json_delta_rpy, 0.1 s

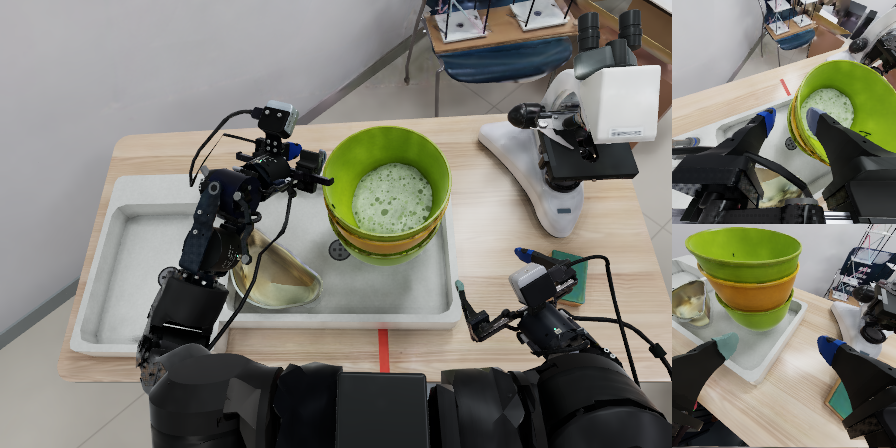R 231 -162 195, 83 44 -35, 49 -87 8, 101. L 407 117 273, 70 -41 -58, -41 -90 13, 39. Camera -4 10 864, 43 9 -90, 2 -100 -9

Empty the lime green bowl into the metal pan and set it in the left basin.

{"left": {"position": {"x": 2.0, "y": -4.5, "z": -0.3}, "rotation": {"roll": 0.4, "pitch": 0.0, "yaw": -0.3}}}
